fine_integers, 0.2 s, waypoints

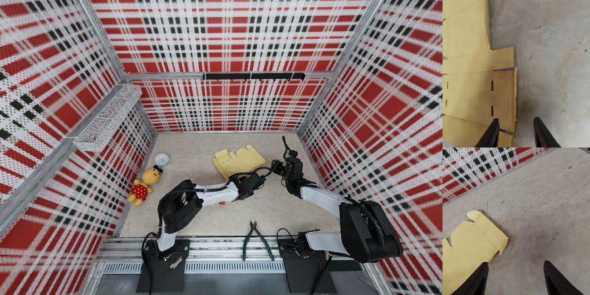R 389 -276 108, 84 -2 -54, -23 -92 -33, 63. L 284 -74 60, 55 -21 -81, -80 -43 -43, 39. Camera -54 54 799, 64 0 -77, 0 -100 -1
38877,-27573,10756,-25533,5483,-14011,6333,28386,-7381,6000,-23825,15917,-8982,3937

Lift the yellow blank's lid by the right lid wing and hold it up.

38381,-23362,10453,-24493,8634,-9903,4538,25207,-2625,9173,-23608,17969,-6796,5111
